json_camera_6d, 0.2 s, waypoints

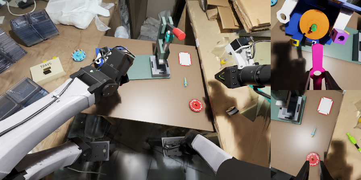R 325 -54 438, -13 -11 98, 97 -21 11, 19. L -83 -67 518, -4 -26 97, 95 -32 -4, 26. Camera 599, 1 -41 -91
{"right": {"position": [0.325, -0.054, 0.438], "rotation": [-0.192, -0.972, -0.139, 0.973, -0.208, 0.106], "gripper": 0.019}, "left": {"position": [-0.083, -0.067, 0.518], "rotation": [-0.322, -0.911, -0.258, 0.946, -0.322, -0.044], "gripper": 0.026}}

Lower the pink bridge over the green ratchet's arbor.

{"right": {"position": [0.325, -0.055, 0.438], "rotation": [-0.190, -0.972, -0.137, 0.973, -0.206, 0.108], "gripper": 0.019}, "left": {"position": [-0.113, -0.082, 0.497], "rotation": [-0.483, -0.774, -0.410, 0.872, -0.466, -0.148], "gripper": 0.000}}
